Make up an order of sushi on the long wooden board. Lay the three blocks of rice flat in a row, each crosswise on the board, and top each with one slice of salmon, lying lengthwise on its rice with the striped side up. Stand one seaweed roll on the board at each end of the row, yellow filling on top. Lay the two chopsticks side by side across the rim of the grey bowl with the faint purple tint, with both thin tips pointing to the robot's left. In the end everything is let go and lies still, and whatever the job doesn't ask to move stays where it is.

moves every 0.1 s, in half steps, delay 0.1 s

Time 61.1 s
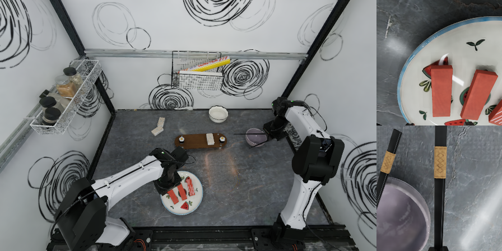C551 R609675371507600506539502408005 L481683310500600496582502557040

R475486539499566488496 L503546512
R481504530497558488496 L503548512
R488516519497548488496 L503544512
R497518505495536489496 L503534512
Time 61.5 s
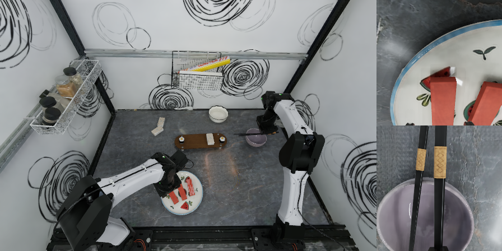C551 R602676380511599505513504401005 L481690310501600497582501557040

R508518498495524489496 L503528512
R513514495498514490496 L502524510
R514512497500508492496 L500524506
R514510497500506492496 L499520504
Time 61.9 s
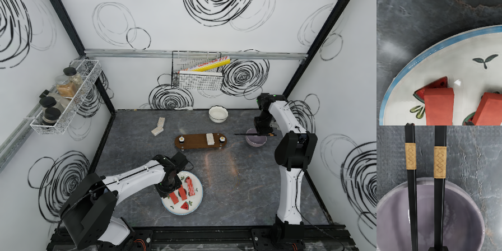C551 R601680381513599501502501400005 L482693311502600498582500557040

R513504501502504491496 L497520505
R513500503504502493496 L497520505
R515504501502502491496 L497522503
R514504499502502493496 L497522503
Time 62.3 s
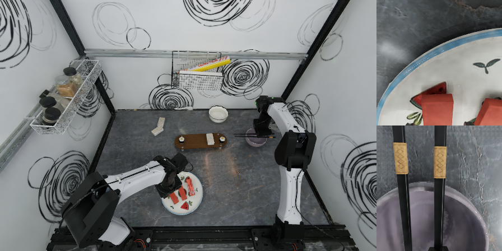C551 R601684380513599500501500400005 L482695311502600498582500557040

R513500503504502493496 L497520503
R511498501504502493496 L497516503
R511498501502502493496 L497514503
R511498501502502493496 L497512503
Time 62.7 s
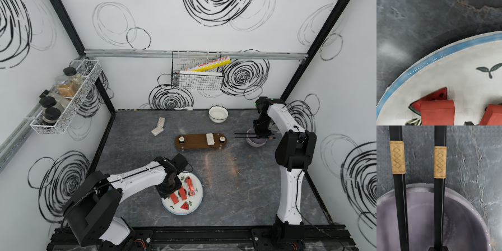C551 R601685380514599500501500400005 L482696311502600498582499557040

R511498501500502494496 L496512501
R511496501500502494496 L496510501
R511498501500502494496 L496510501
R511496501500502494496 L496508501
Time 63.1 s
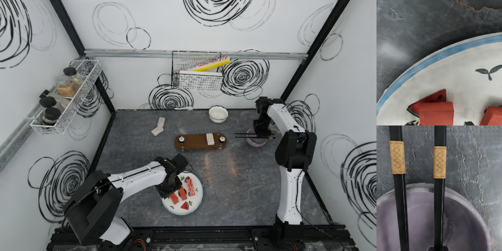C551 R601685380514599501501501400005 L482697312502600498582500557040

R509498502 L498504500
R506498499
R504498499
hold
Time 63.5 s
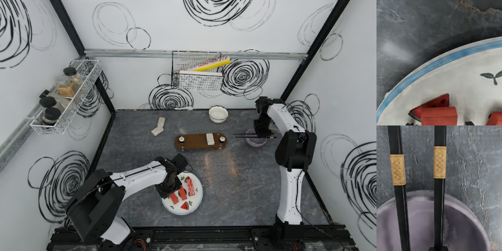C551 R602685381516599501500501400005 L482697311501600497582501557040

hold
hold
hold
hold
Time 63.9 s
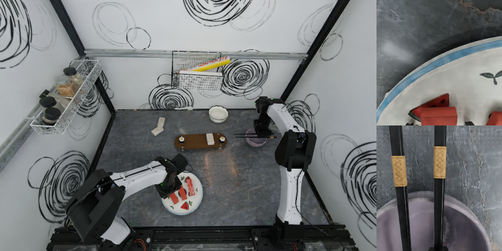C551 R602685381517599501500501400005 L482697311501600497583501556040

hold
hold
hold
hold
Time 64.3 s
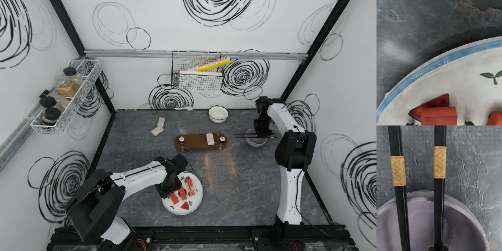C551 R602684381517599501500501400005 L482697311501600497583501556040

R498500500500500502514 L500500502502500501475
R498500500502500501512 L499500502502500501475
R498500500502500501509 L499500502502500501487
L499500502502500501492
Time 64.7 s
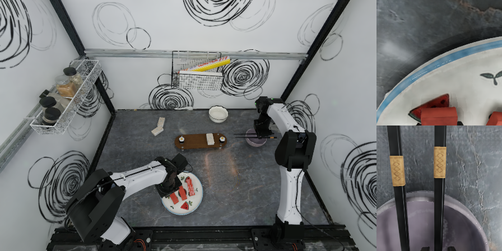C551 R602685381517599501500501400016 L482698311501600497583501556024

R498482499 L499500502502500501492
R496464499 L498500500502500501492
R494438500505498503500 L498482500
R494420500510498506500 L498464500
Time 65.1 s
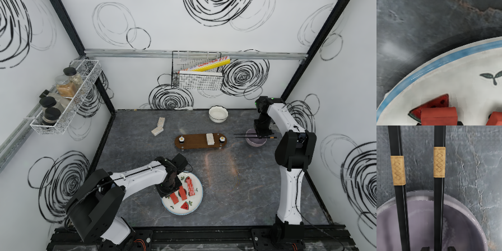C551 R602683381517599501500501400016 L482698312501600497583501556024

R483424488519494512528 L500442502503500495490
R468428477529490518528 L505420505503498489490
R449426476543484522514 L516416517508494473490
R439422495557482523500 L524424523507490461490
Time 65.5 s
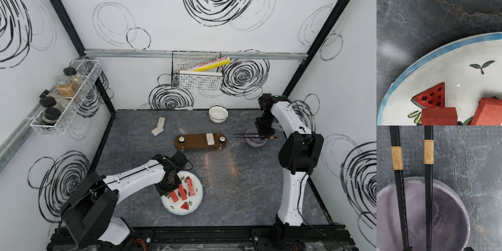C551 R600676377513599506501506400043 L482691313503600500582497557024

R431436505564480525500 L534438529507492453490
R422454509564478525500 L548444535507494447490
R418462512562476526500 L561446545512498441490
R419458514563476528500 L566446550515500436490
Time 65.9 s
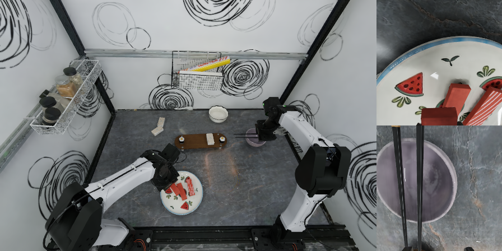C551 R592670369501596527506527404044 L484684318521598504576481563024

R419452516564474527500 L569446553517502436490
R418450512564474527500 L569448553519504436490
R416448511564472527500 L571448552521508435490
R416446509564472527500 L572446556523510435490
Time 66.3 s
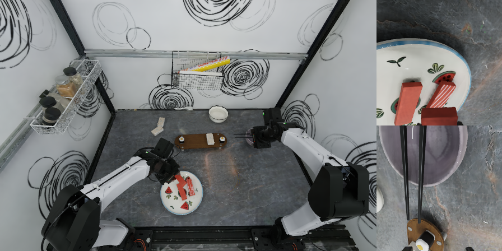C551 R582670365487587547510548413044 L490680326545589511565459563024

R418444508564470527500 L572444558525512434490
R417442506563470530500 L573444562525514434490
R417440504563470530500 L573442562527516436490
R416438500563470530500 L573438562529518435490
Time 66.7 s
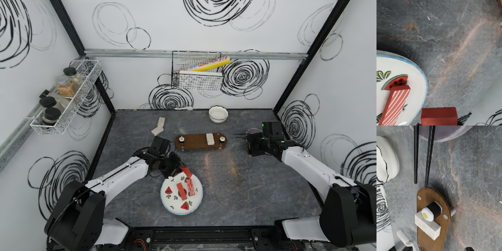C551 R572670361472573562513567427044 L498677334567572518553437557024

R417436496565468529500 L573432562532520436490
R417432496565468529500 L571430563534522436490
R418428494565466531500 L569426563536524437490
R417424490565466531500 L567422562540528438490
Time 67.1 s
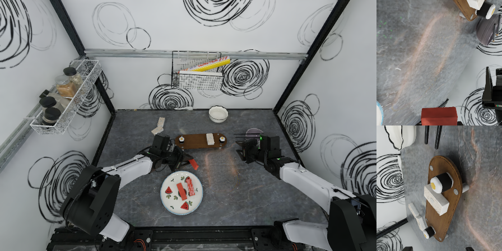C551 R561671357456557570514581443044 L506674343583552520538421548024

R416420486567466531500 L565416562543530442490
R417418481567464531500 L565404564548532443490
R421418482567466529500 L563396563553532448490
R432424484560470526500 L554400552551532454490
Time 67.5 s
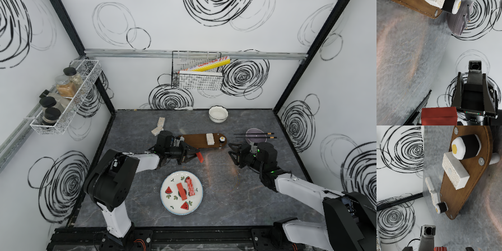C551 R551670353440536572511592463044 L515672353594530516523409536024

R442428483555474523500 L543410539546530462490
R460426489546480519500 L530426519534524471490
R466430488541482517500 L523436511531522476490
R469438485537482516500 L521444509528520481490
